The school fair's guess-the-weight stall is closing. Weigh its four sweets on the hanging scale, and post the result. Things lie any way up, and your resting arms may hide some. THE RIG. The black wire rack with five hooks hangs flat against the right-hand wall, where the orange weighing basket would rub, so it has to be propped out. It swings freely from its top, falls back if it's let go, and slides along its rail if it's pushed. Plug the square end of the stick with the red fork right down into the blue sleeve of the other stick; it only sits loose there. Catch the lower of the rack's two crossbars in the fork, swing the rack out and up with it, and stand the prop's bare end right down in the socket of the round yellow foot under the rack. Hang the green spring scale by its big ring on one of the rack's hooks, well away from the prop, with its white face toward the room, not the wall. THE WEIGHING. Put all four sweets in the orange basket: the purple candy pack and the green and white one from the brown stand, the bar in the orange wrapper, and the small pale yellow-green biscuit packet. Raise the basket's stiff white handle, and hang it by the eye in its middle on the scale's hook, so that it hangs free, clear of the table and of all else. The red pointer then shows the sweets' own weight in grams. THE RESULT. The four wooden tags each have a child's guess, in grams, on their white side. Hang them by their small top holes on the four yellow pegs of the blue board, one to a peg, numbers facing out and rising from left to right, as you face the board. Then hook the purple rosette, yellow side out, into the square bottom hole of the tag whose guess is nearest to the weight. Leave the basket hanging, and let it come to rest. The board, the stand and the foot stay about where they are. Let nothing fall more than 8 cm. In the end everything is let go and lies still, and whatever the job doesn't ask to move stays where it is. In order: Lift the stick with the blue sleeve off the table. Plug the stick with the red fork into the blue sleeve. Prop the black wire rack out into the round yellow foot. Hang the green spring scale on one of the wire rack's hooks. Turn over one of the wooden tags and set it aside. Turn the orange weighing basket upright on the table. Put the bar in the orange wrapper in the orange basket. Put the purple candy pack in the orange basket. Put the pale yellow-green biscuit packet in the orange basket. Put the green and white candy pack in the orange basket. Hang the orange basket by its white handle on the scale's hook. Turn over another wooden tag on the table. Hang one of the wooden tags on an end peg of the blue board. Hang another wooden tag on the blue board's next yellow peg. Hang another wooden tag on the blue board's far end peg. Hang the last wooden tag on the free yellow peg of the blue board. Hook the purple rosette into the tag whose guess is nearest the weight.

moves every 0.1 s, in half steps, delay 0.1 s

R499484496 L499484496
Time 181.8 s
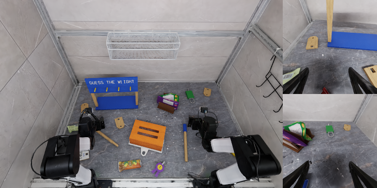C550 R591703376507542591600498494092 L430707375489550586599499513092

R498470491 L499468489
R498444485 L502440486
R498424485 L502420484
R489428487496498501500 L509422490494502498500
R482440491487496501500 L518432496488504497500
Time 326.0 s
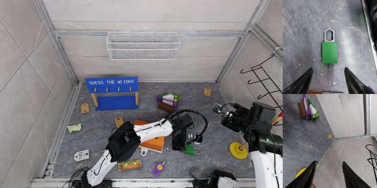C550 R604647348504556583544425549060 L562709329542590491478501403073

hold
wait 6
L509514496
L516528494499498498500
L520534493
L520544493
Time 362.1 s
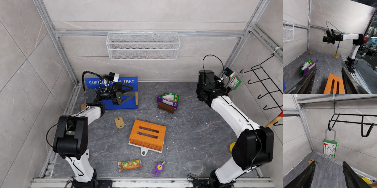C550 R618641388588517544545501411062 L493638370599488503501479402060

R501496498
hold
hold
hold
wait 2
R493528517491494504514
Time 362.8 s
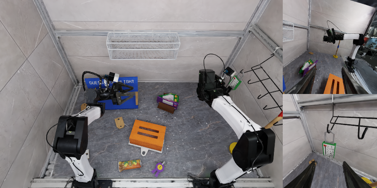C550 R618640387588517544545501411062 L493638370599488503501479402060

R487552534484490506514
R487576550477484508508
R487600565470480513500
R491610566465478514500
R494586552474482512500
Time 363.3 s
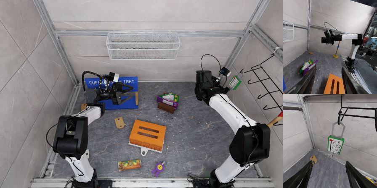C550 R616650394584525548551493414076 L493638370599488503501479402060

R505580551477482515500
R510580556479478517500
R513590568476476521500
R508580556477478517500
R506582557479476517500
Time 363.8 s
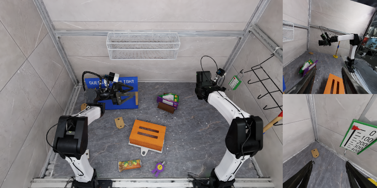C550 R618662402577538551558489419076 L493638370599488503501479402060

R504584557478472519500
R508592564478470521500
R509578552483476516500
R505582551485474519500
R504582555486470521500
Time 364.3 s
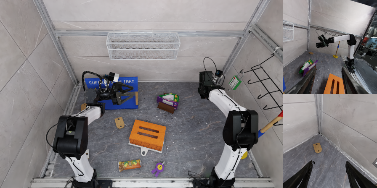C550 R620674409567551553568486428076 L493638370599488503501479402060

R506590564488468524500
R512600565487466526500
R508604562487464526500
R503596559489464526500
R503592559493462527500
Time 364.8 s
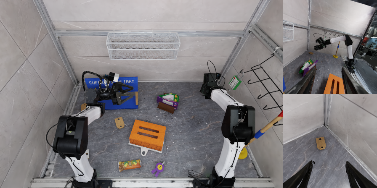C550 R624691417551565556579490440076 L493638370599488503501479402060

R502586556495464526500
R501578552498466524500
R499566543499472520500
R497552543502478515500
R498540541504484509500
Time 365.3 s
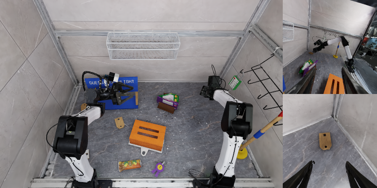C550 R626704422534574558587498451076 L493638370599488503501479402060

R500534539505486505500
R502534532505490505500
R505534526503492505500
R508532525503492503500
R508530525503492503500
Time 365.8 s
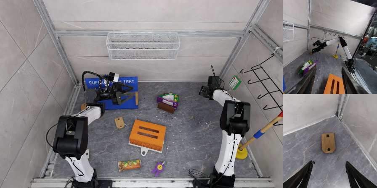C550 R626707426532574560589499454076 L493638370599488503501479402060

R508532525503492503500
R506528522503494503500
R507526520503494503500
R504522516503494503500
R505518514503494503500
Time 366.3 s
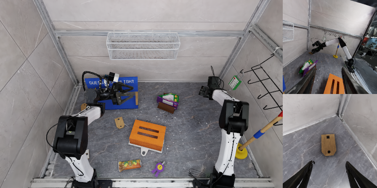C550 R626709428531574560589499454076 L493638370599488503501479402060

R503518513503494503500
R503518511503494503500
R504518509501496502500
R502512507
R499504504
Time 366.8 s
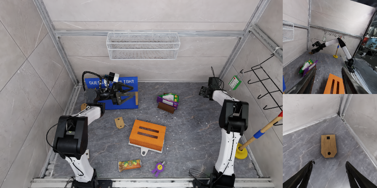C550 R627712429529574561590501456076 L493638370599488503501479402060

R497496503
R498494501
R499496502
hold
hold
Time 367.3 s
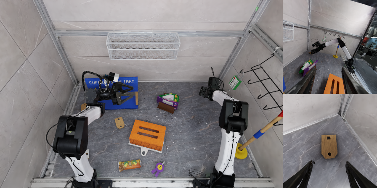C550 R627711430529573562590501456076 L493638370599488503501479402060

hold
R499502498
hold
R504516507
R509528515
R508532517
R509536515
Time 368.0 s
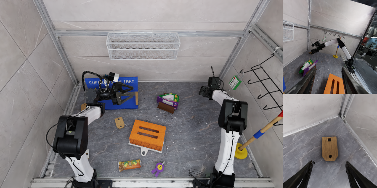C550 R627713432529573562590501456076 L493638370599488503501479402060

R511528513
R512518518
R510512511
R508512508
R508516508
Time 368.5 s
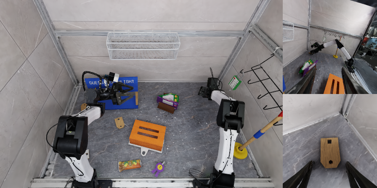C550 R628717434529573561590501456076 L493638370599488503501479402060

R508518510
R510522511
R509520506
R507514506
R504508501
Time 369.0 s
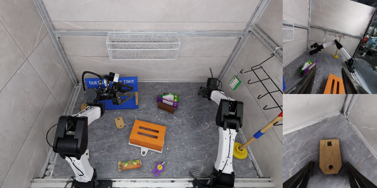C550 R629719436529573561590501456076 L493638370599488503501479402060

R502504501
R502506499
R502506499
R502506499
R502506499
R500504500
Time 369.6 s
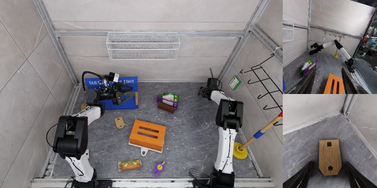C550 R630719436529573561590501456076 L493638370599488503501479402060

hold
R500502500500498500460
R500502500502498501460
R500502500500498500460
R501504498500500500460
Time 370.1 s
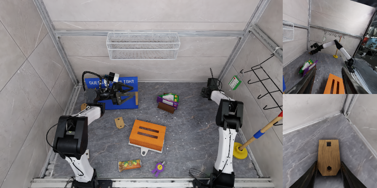C550 R630719437528573562590502457051 L493638370599488503501479402060

R499504498500500500460
R499502498500500500460
R499488498
R499474498
R497454497
R497434497
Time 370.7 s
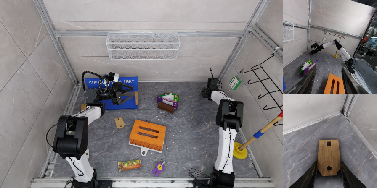C550 R630719437528573562590502457051 L493638370599488503501479402060

R497436497
R496438499
R498440499
R498440501
R497438503506500500490
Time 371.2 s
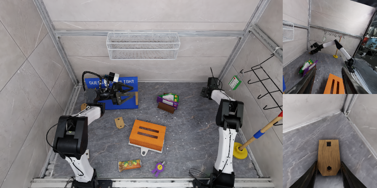C550 R630719436528575560590501457051 L493638370599488503501479402060

R497438503506500500490
R498440506506500500490
R500448508509500498490
R500468506506500500490
R500494500
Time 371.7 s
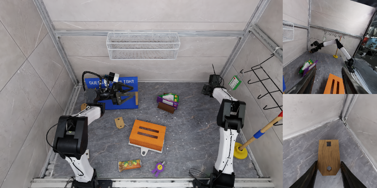C550 R630710437528573562590502457051 L493638370599488503501479402060

R501514498
R499518498
R498518499
R499516498
R501516498
R499516498
R499516498
R499516498
R501516498
R472502495500500508490
R444490491502498517490
R449486491502500517490
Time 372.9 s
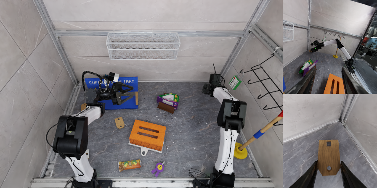C550 R629711436527574562590504456051 L493638370599488503501479402060

R430460490505498520490
R423432488508498523490
R414416481511498528490
R429420487510500523490
R428424483510500525490
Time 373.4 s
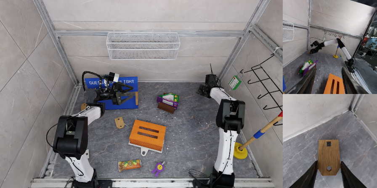C550 R615708433516576563589516458051 L493638370599488503501479402060

R426434476505500528490
R417440463502500532490
R429442471504500526490
R426438468504500526490 L506506500504498499525
R424436466503500528490 L511512499511496497525
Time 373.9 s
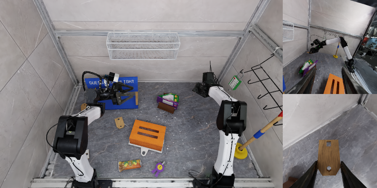C550 R603701429505577564586529458051 L493638370599488503501479402071

R419438456500500531490 L518516496516494496514
R431444463502500525490 L515512500514492495500
R430442461499500527490 L521514499518490494500
R427444454499500529490 L521516499524486494500
R421444446496500532490 L523522500529484493500
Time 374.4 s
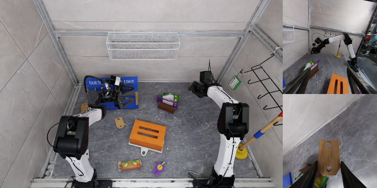C550 R591694423493577563580542457051 L495643370599487505504487401084

R434450454497498526490 L519512499524486494500
R434446452497498526490 L518510501528484495500
R434450445495500528490 L518514501530482497500
R426452435492500531490 L521522497532482498500
R436454446493498525490 L518514496527484499500
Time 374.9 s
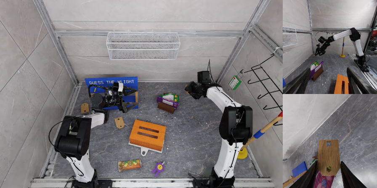C550 R579688415481577561572553455051 L499649369598485511511501401084

R434454443493498525490 L516514496529484501500
R438456438491500527490 L516516496531482502500
R431456426488500530490 L519522492532482504500
R442460439489498524490 L515512491528484503500
R442458437489498526490 L512512493530484504500
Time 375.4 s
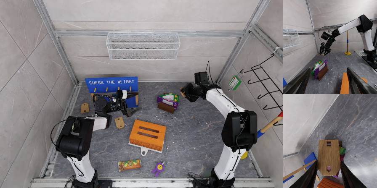C550 R568682405470577557564560452051 L503656368597485517519514403084

R444462431487500527490 L511512490531484506500
R437464417484500529490 L514518487533482507500
R446466430488498524490 L513510489530486506500
R444464431487498526490 L511512489531486508500
R444468429485498527490 L511514489532486511500
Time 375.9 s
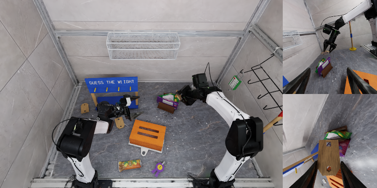C550 R559677395459575552555566448051 L505662368596487523526529408084

R435472419480498530490 L512524485532484513500
R446474430483498525490 L510514486527488509500
R441474435483498526490 L508514486528488512500
R436478436480500528490 L508516486531488514500
R424482428475498531490 L509524480533488517500
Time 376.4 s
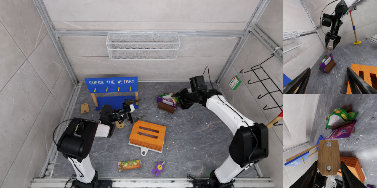C550 R549674384449573545545568441051 L506670366595492529530543415084

R418480427475498533490 L514528479535488517500
R423478432475498531490 L515524483533490517500
R435478441478500527490 L514518487531490516500
R444478452483500525490 L511514490527492513500
R463480467491500518490 L506506491520494509500
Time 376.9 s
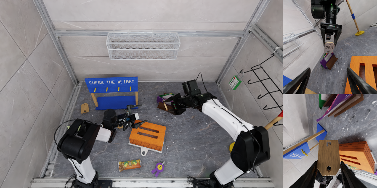C550 R535674373438570534535564431051 L508677363594499534529558424084

R470478473493500517490 L516496496514498504500
R471478476494498515490 L525492500510500503500
R472478474494498513490 L529488501508500500500
R472478472495496511490 L527488507506500500500
R476480473497496512490 L524488511
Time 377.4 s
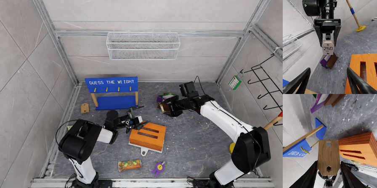C550 R531673370434568531530561427051 L512678363594500535528563427084

R478480475497496510490 L524490511
R478480475497496510490 L525492509
R477480477497496510490 L525490509
R482480481499496510490 L519490507
R488482482500496508490 L513488506
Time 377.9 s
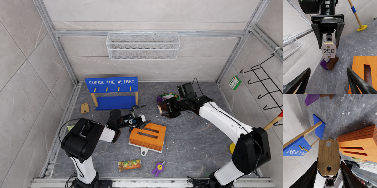C550 R528673368432567528528560425051 L515679365593500536528563427084

R491482485502496507490 L510488503
R491480487503496505490 L510488501505502497500
R491480487503496505490 L510488501505504497500
R491480487503496505490 L510486501505504497500
R492482490503496503490 L508486500505502497500
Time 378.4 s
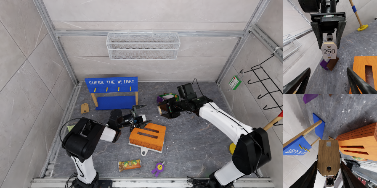C550 R527672367430566528527560425051 L515679365593500536528563428084

R496490493 L505490497
L503492497
L501494498
L498494499
L498496499
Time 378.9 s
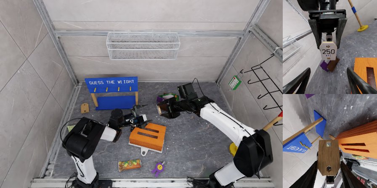C550 R527670366429565528527561426051 L516678365593499536528564428084

hold
hold
hold
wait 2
L521502508498502499500
L540502515
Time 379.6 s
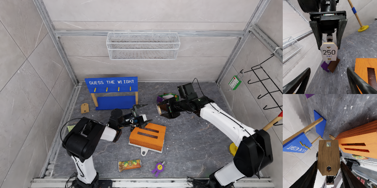C550 R527670366429565528527561426051 L516677365593498536528564429084

L542502515
L539504517496500499500
L532506519494498500500
L530506520492498500500
L529508516492498500500
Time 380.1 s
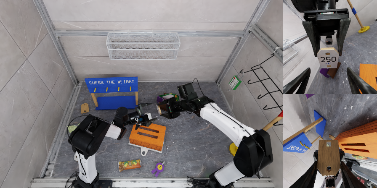C550 R527670366429565528527562426051 L524677368594497533527565429084

L524510512491498502500
L522512512491498502500
L519510513491498502500
L519510513491496502500
L520510511491496502500
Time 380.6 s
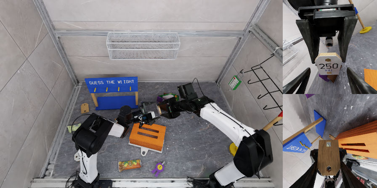C550 R527670366429565528528562426051 L528676369594497533527565429084

L516510508491498502500
L510510509493498502500
L504512507493498502500
L503512505493498502500
L503510505493498502500
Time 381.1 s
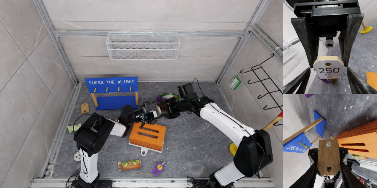C550 R527670366429565528528561426051 L530676370594497533527565429084

L503510505493498502500
L503510505493498502500
L503506503
L502504501
hold
